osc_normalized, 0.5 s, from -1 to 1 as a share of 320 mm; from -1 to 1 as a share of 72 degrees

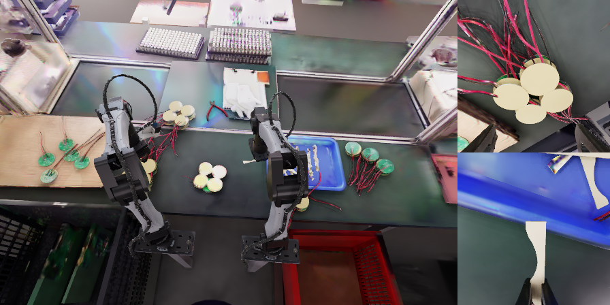R 335 -136 75, 0 -3 -100, -94 -34 1, 11. L 287 327 133, -3 -1 -100, -67 -75 3, 75. Camera -160 -32 964, 50 2 -87, 7 -100 2

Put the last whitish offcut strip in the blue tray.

[-0.009, -0.387, -0.007, -0.013, -0.003, 0.013, 1.00, -0.063, -0.391, -0.036, 0.009, 0.021, 0.470, -0.63]
